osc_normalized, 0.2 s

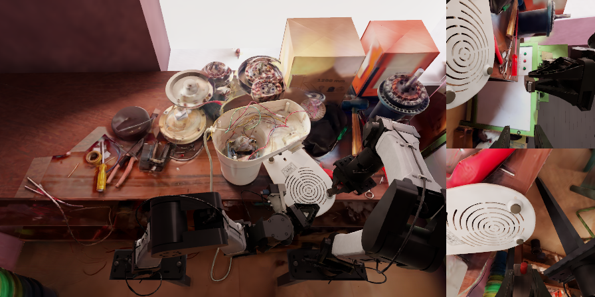R 191 -291 121, -11 21 -97, -88 -47 0, 19. L 131 -211 118, 49 -85 -21, 5 -21 98, 27. Camera -93 20 858, 50 2 -87, 0 -100 -2

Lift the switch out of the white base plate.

[0.006, -0.004, 0.000, 0.000, -0.010, -0.015, 1.00, 0.028, -0.067, 0.005, -0.005, -0.003, -0.002, 0.43]
